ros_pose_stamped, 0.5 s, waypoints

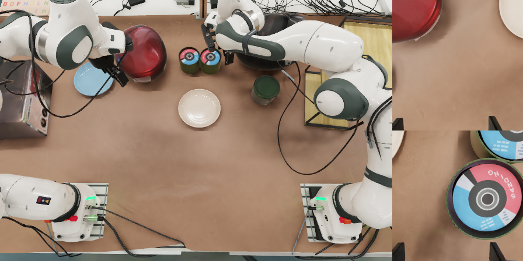R 633 -90 124, -1 0 -100, 96 28 -1, 89. L 414 326 302, 1 0 -100, -64 -77 -1, 88. Camera -37 23 1038, 32 1 -95, 0 -100 -2
right_pose: {position: {x: 0.6332, y: -0.0903, z: 0.1236}, orientation: {x: -0.601, y: -0.799, z: 0.004, w: 0.001}}
right_gripper: {position: 0.0886}
left_pose: {position: {x: 0.4138, y: 0.3262, z: 0.3019}, orientation: {x: -0.940, y: 0.340, z: -0.002, w: 0.002}}
left_gripper: {position: 0.0882}

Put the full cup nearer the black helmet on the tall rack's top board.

right_pose: {position: {x: 0.6391, y: -0.0881, z: 0.1248}, orientation: {x: -0.600, y: -0.800, z: 0.001, w: 0.002}}
left_pose: {position: {x: 0.4160, y: 0.3248, z: 0.3009}, orientation: {x: -0.940, y: 0.340, z: 0.001, w: 0.002}}
left_gripper: {position: 0.0886}
